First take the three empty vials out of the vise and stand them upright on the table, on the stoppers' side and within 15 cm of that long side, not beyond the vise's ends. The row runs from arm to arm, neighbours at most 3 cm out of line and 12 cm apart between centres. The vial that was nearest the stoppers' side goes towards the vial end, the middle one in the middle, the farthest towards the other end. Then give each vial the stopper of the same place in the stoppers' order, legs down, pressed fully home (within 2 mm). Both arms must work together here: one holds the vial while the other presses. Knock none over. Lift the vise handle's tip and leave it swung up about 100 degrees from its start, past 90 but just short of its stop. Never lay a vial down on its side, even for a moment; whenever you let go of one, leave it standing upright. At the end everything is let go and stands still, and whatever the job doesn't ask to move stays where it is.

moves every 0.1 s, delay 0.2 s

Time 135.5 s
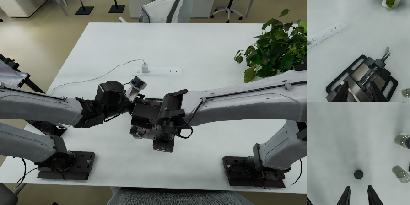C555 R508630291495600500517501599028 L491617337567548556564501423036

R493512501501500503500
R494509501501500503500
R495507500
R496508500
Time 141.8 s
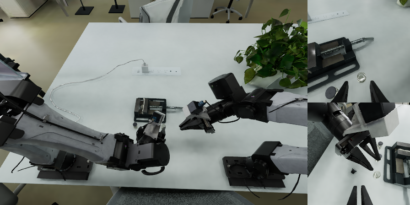C555 R524612299418553481478502598008 L506624308543548577587500451036

R500496500 L500513498501501503500
R499497501 L498511499501501503500
L498509500501501503500
L496510500501500504500
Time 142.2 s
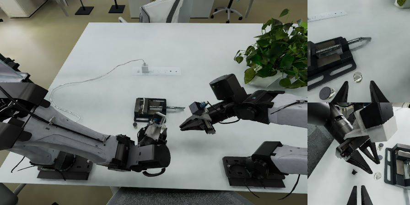C555 R524611299416551481478500597008 L507625307544547576587498450036

L495511500501500505500
L495511500501500505500
L495510500501500505500
L496506501501500504500
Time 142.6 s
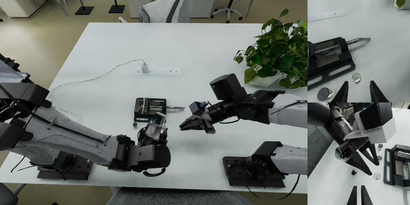C555 R524611299416551481478500597008 L508625307545547576587498450036

L496504501
L497502501
L497502501
L497502501
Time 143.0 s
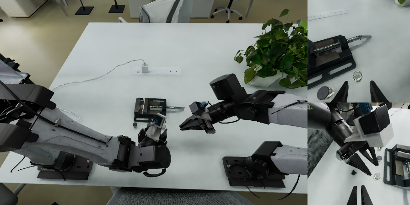C555 R524611299416551481478500597008 L507627307544547576587500450036

L498501501
hold
hold
hold
